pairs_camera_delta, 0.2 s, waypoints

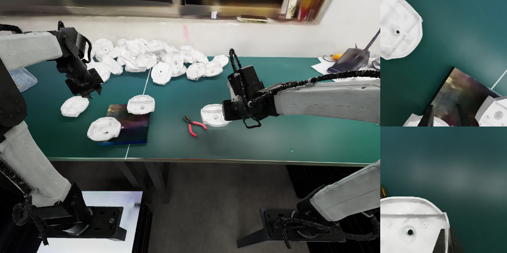R 149 -55 637, -11 1 99, 99 -11 11, 5. L -365 -123 655, -12 34 93, 79 -53 30, 25. Camera 563, 0 -62 -79

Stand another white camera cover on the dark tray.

R: position x=-31 y=-2 z=-6 rotation rx=+0.4 ry=+1.5 rz=+0.1 grip=-5 | L: position x=-19 y=+3 z=-9 rotation rx=-3.3 ry=-2.6 rz=-7.9 grip=+1
